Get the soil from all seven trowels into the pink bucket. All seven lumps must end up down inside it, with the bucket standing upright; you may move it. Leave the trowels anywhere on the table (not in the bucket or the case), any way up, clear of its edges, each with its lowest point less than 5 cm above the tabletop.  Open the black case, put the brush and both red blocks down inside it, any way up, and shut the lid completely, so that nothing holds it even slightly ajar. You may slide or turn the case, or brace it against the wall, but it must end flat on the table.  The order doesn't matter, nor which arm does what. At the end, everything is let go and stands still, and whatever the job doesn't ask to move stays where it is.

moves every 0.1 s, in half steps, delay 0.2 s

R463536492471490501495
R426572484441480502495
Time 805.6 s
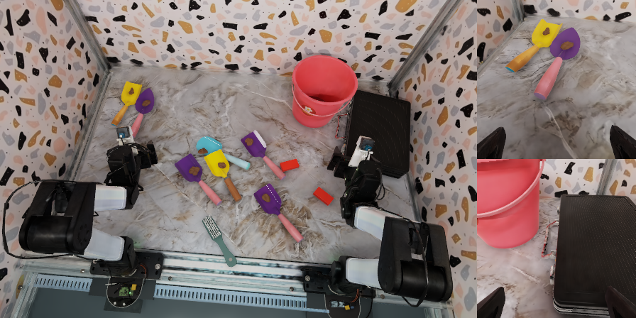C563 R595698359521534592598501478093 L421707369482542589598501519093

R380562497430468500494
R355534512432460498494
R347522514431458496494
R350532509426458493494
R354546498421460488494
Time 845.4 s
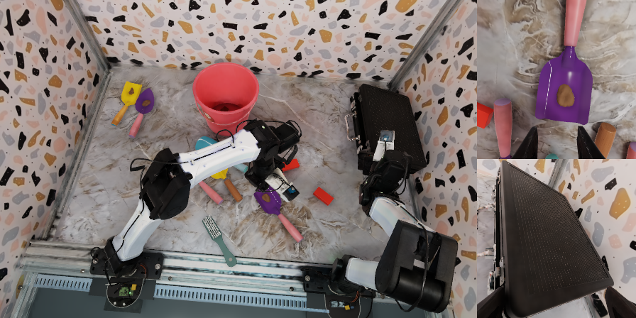C563 R621689356551536578584462462092 L527704330519597487427505432032

R571538454493542489500 L492530485489504505500
R539544466493528496500 L493528487489504505500
R511538475492516500500 L494522491491502504500
R485510487494498491500 L495514495495500503500
R456490506498478482500 L495502497
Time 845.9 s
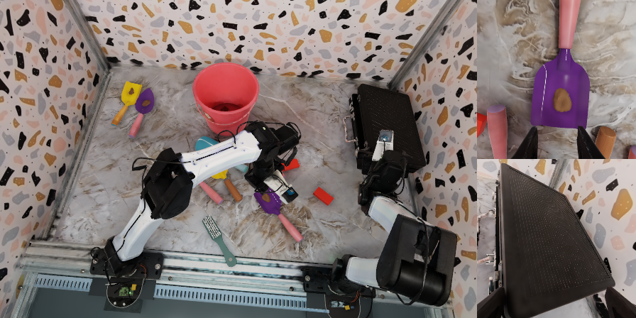C563 R620695356549539578586463465092 L527707328518597483425502433032

R448482488494452456500 L496498499
R440478465492430432500 L496496501
R463488455488420414500 L496496501
R485494462487418402500 L498496500
R501514485482420406500 L500496500
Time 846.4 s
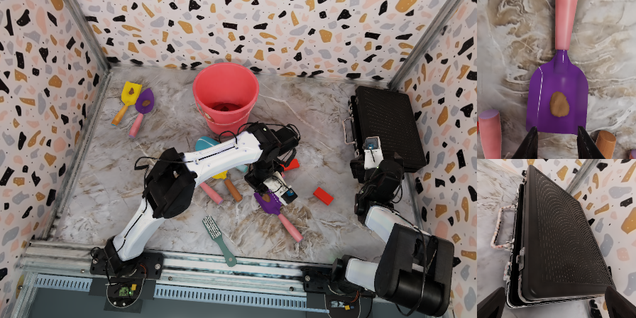C563 R614695351538533587580441488092 L526708328517597481426500433032

R503532497477422411500
R506534507480438433500
R511516514489454451500
R506492517498468467500
R497486513504478481500
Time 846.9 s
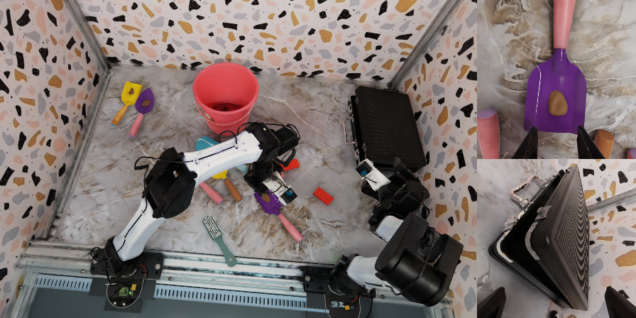C563 R622702348520535591546414523092 L526708328517597481426500433032

R489492507502486489500
R489498505501492496500
R490500502500494498500
R492500502
R494500501
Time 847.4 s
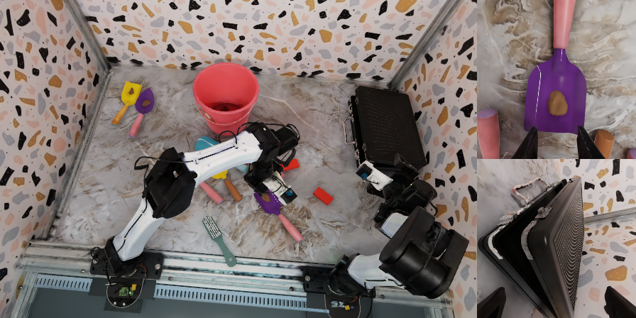C563 R622700349516532593537410525092 L526708328517597481426500433032

R496502501
hold
hold
hold
hold
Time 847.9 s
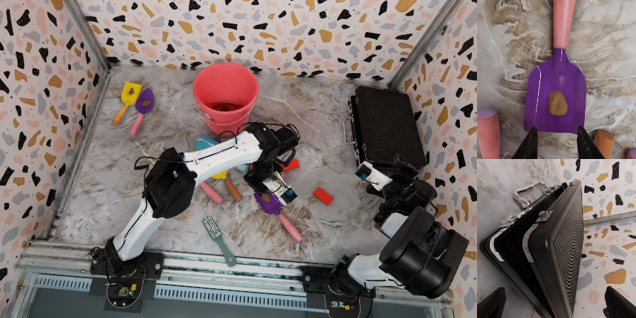C563 R621700349515532594536410525092 L526708328517597481426500433032

hold
hold
hold
hold
hold
hold
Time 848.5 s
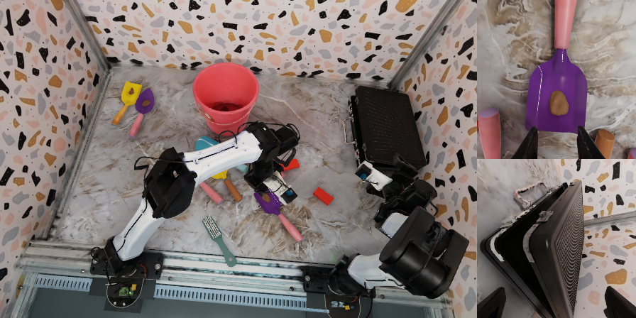C563 R621700349514532593536410526092 L526708328517597481426500433032

R502498526500504500500 L514520499503484495505
R504498552500506500500 L531542499504468491505
R504498577 L521562493503470495500
R508494585504506501500 L512562491501480498500
R514472567512508497500 L512544497503490495500
R518450549519510495500 L509534504504494493500
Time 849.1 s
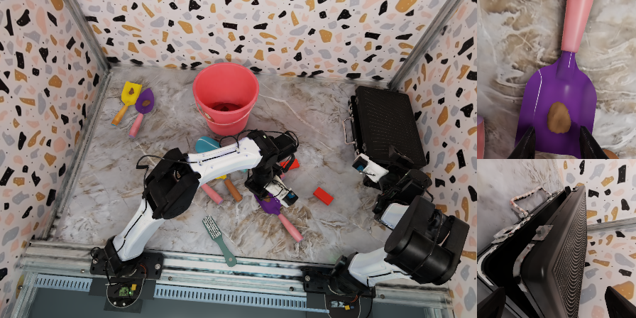C563 R620701360512534593536411528092 L527717326518597483434499425036

R518428524527512494500 L502534501503498495500
R520418514531514493500 L498536499502498500500
R525394509541516492500 L498524500
R526370506551520488500 L498518500
R530356497559524488500 L494520499500500500495
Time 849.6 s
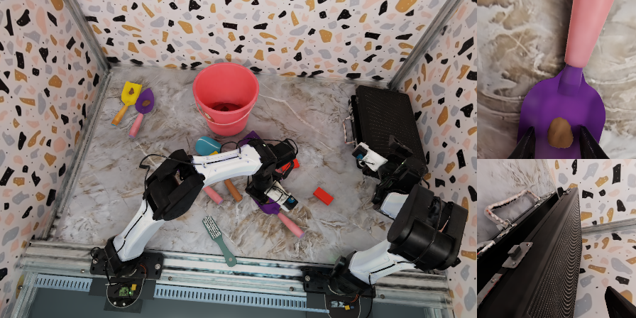C563 R621698365515530594538410523092 L528721326519597484435500424036

R534346488563528487500 L496520499500500500495
R537346481563528489500 L493520497500500502494
R540346476563530489500 L491518496499500502494
R543356475557528491500 L491518496499500504494
R547364474552526492500 L490518494497500505494
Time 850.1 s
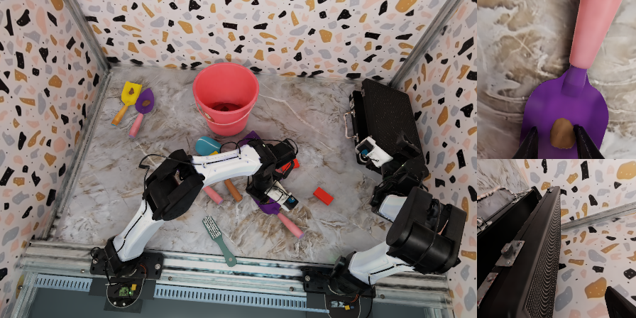C563 R624688364524515596540409504092 L529721326521597485436502424029

R554366475545524489500 L488518495497500505494
R560364476540520486500 L489516496497500505494
R573356477537518483500 L491502496499500504494
R586356480533518482500 L491486496499500504494
R596364479526520481500 L491462496499500504494
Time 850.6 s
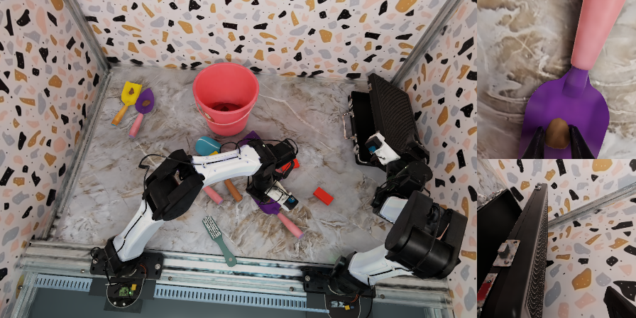C563 R628681363528508596545411494092 L529721326521596485436502424020

R597376477523520482500 L491438496499500504495
R596388473521522483500 L493426497499500502507
R594396472519524483500 L500420500
R572416473517522484500 L500436500
R550434478513518485500 L500448498
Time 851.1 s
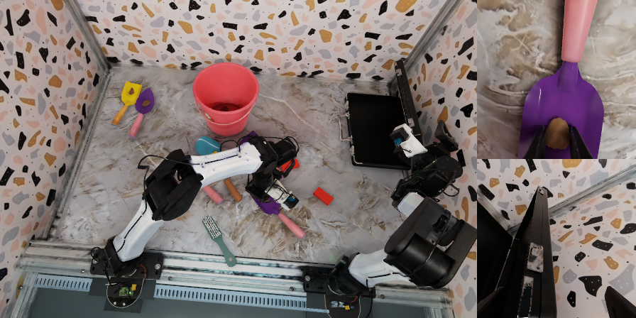C563 R641668362531500595542411486092 L528717326518597484436499423019

R515454466511508487500 L500458500
R493464452510500489500 L502460501503500495500
R479474429508500492500 L507460503504500493500
R467488413505500495500 L507460504504500493500
R469496421 L509462504504500493500
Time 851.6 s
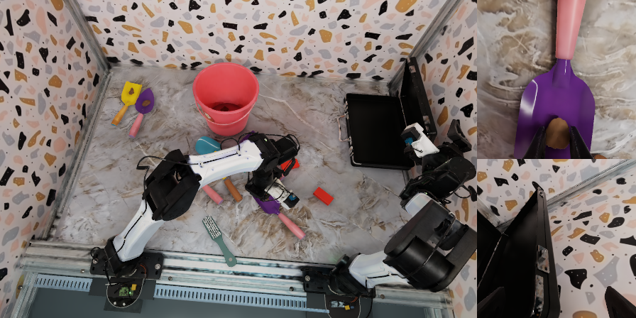C563 R643665357532498595541410484092 L527715325516597482436497423019

R473504437 L507472504503500493500
R483506461 L502488501
R489506478
R493500489 L498508499
R494500491 L498508499
